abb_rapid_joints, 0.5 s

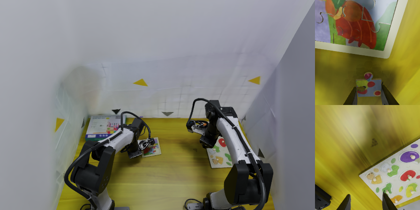R joints -2 88 77 -78 1 -57, 265 -240 164, 2 0 -100, 82 -57 2, 38. L joints -22 102 60 -48 1 49, 280 117 33, 2 -1 -100, -94 -33 -1, 29. Camera -77 23 903, 62 -4 -78, -5 -100 2
T_ROB_R: MoveAbsJ [-1.8,87.9,76.6,-77.9,0.6,-57.1], vmax, fine, tool0;
T_ROB_R: g_MoveTo 37.7;
T_ROB_L: MoveAbsJ [-22.0,101.6,60.3,-48.0,0.9,48.7], vmax, fine, tool0;
T_ROB_L: g_MoveTo 28.5;

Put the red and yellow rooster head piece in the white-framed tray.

T_ROB_R: g_MoveTo 37.6;
T_ROB_L: MoveAbsJ [-34.3,116.3,86.0,-59.2,1.1,-7.8], vmax, fine, tool0;
T_ROB_L: g_MoveTo 23.8;
